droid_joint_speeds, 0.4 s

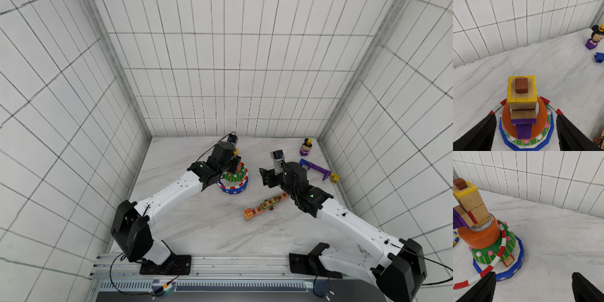R joints 41 64 48 -10 14 6, 326 -123 249, 85 31 -43, 35 -94 0, 73. L joints -41 87 75 -21 -15 -9, 369 36 271, 77 -34 -53, -41 -91 -1, 57. Camera -129 61 893, 65 0 -76, 0 -100 0

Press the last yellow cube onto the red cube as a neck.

[0.00, -0.01, 0.00, 0.00, 0.00, 0.01, 0.21, 0.02, 0.06, -0.01, 0.07, 0.01, 0.00, 0.39]
